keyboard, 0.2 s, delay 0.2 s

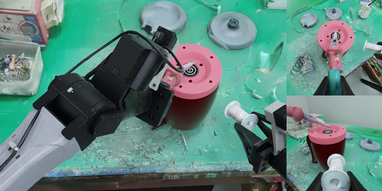R 202 683 369, -53 16 83, 85 1 53, 41. L 17 581 381, 37 72 59, 84 0 -54, 21. Camera 855, -1 84 54, 100 1 0

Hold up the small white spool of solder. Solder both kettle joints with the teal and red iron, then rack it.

R> x41 L> d7 r7 s17 e2 x21
